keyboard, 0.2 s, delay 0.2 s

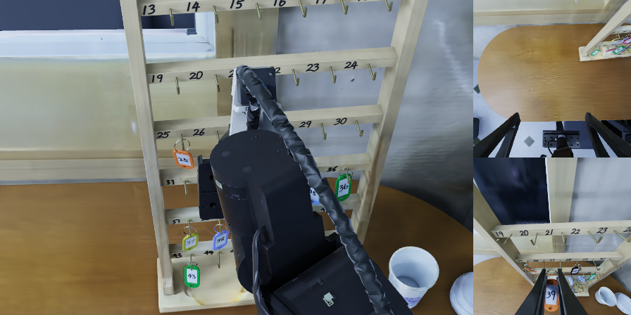R 10 528 446, -12 28 95, 99 4 11, 18. L -275 628 275, -1 88 48, 100 1 1, 93. Camera 949, 1 78 62, 100 -1 0

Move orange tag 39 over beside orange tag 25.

R> a3 f2 w2 x4
